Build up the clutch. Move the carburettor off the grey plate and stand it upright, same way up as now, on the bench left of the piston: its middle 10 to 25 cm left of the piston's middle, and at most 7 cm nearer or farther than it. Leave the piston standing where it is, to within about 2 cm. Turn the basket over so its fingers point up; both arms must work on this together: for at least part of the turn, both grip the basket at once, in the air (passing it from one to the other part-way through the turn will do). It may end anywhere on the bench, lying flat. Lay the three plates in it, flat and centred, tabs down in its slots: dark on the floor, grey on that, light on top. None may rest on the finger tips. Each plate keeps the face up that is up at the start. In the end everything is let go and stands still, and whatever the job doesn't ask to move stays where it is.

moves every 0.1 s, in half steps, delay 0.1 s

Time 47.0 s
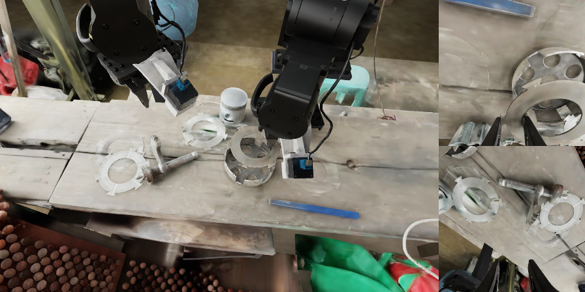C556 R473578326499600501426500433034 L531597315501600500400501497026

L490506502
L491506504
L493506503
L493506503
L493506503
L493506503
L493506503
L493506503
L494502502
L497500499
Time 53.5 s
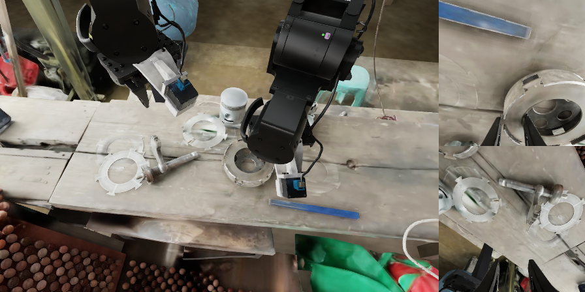C556 R473578326499600501426500433034 L528603310501600502400501492026

L494502490
L495502493
hold
hold
hold
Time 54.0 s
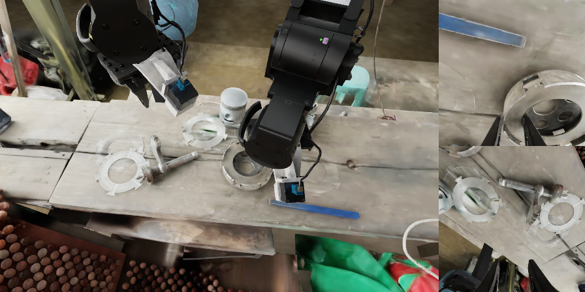C556 R473578326499600501426500433034 L527603309501600502400501492026

hold
L499506498500500500490
L499512498502500499490
L499518498504500498490
L501522497505500496490
L501518497
L502516499
L500508500
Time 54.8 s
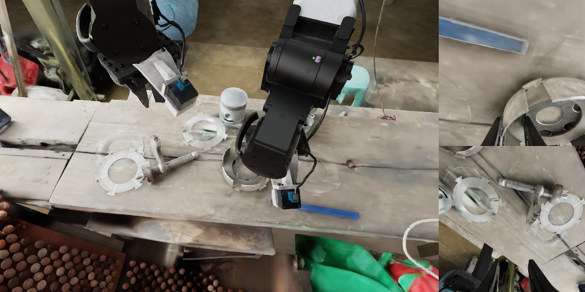C556 R473578326499600501426500433034 L527606309502600505400502492026

L501508502
L501506502500500500514
L503506501500500500510
L502506504500500500506
L503506507
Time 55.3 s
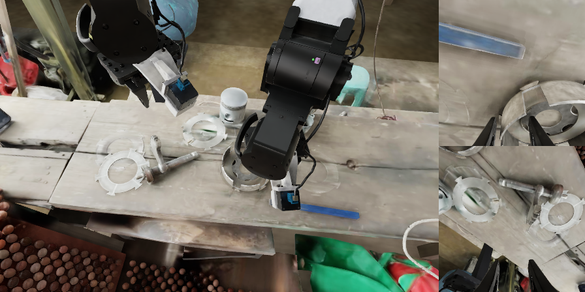C556 R473578326499600501426500433034 L527607308501600503400502492036

L506506508
L506506510
L506506510
L506506510
L506506510
L506506510
L506506510
L506506510
L506506510
L506506510
L506506510
L504506509
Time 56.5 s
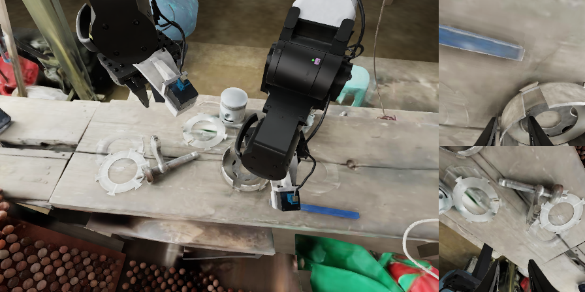C556 R473578326499600501426500433034 L527607308501600503400502492035

L502502506
L502502506
L502502506
L502502506
L502504506
L502502506
L502502506
L502502506
L502502506
L502502506
L502502506
L502502506
L502498506
L502492506
R535506496500500500505 L502476506
R572514490500500500505 L502462506
R571550488 L504424505
R557586487 L503388497
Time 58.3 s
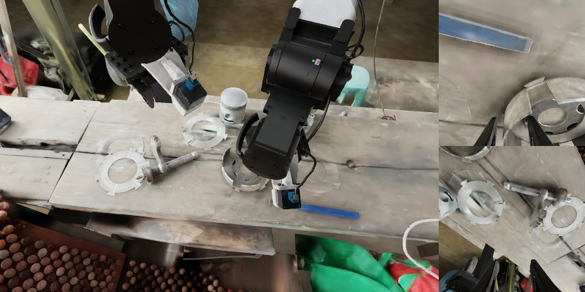C556 R478578326499600501427500432039 L528607310503600507400503492035

R534612488 L527368482493500503500
R529624486499506498500 L556368479491500504500
R526602480495504498500 L597388483494502502500
R526578478492502497500 L618404486
R522548480492502497500 L625412483496508500500
